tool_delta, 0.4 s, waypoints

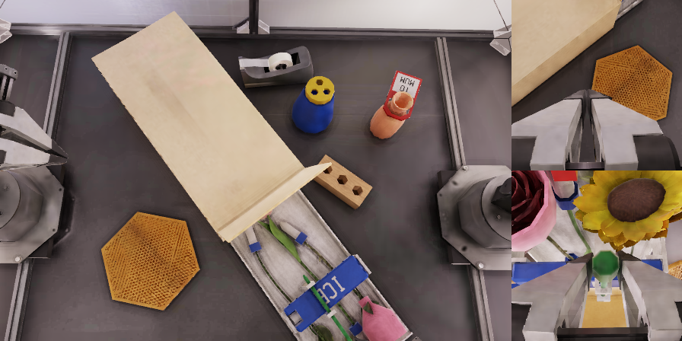R 168 684 -86, -36 78 51, -82 0 -57, 16. L -228 431 152, 57 82 -1, -1 0 -100, 0. Camera 773, 1 95 30, 100 -1 0

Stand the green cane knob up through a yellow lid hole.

R576499436499500500496 L500500500
